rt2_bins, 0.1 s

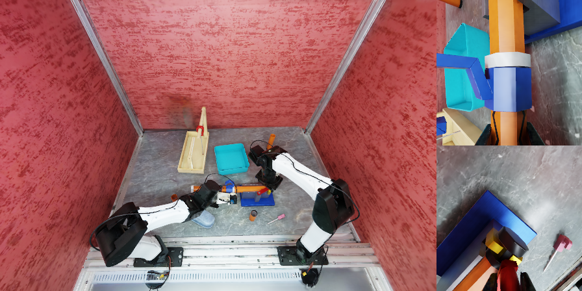R 266 -190 123, 1 -22 -98, -70 -70 15, 21. L 267 40 88, 63 -46 -63, -69 3 -72, 28. Camera -116 51 888, 64 0 -77, -1 -100 0

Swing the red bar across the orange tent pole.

0 129 130 128 129 126 128 200 128 129 128 130 128 128 255
